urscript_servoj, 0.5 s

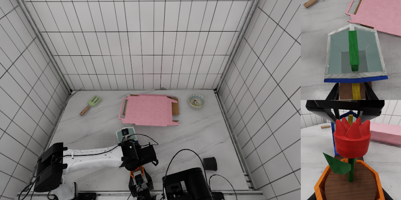R joints 100 111 28 42 77 37, 111 7 70, 93 33 -15, 34 -94 5, 62. L joints -71 98 71 -61 -45 -87, 213 53 140, 67 24 -70, 31 -95 -3, 37. Camera -130 -64 898, 66 1 -75, 0 -100 -1
servoj([1.7425, 1.9309, 0.4914, 0.7262, 1.3511, 0.6432]) # right
rq_move(84) # right
servoj([-1.2410, 1.7074, 1.2334, -1.0652, -0.7847, -1.5130]) # left
rq_move(152) # left

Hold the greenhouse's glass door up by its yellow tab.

rq_move(196) # right
servoj([-1.2319, 1.6996, 1.2239, -1.0245, -0.7771, -1.5015]) # left
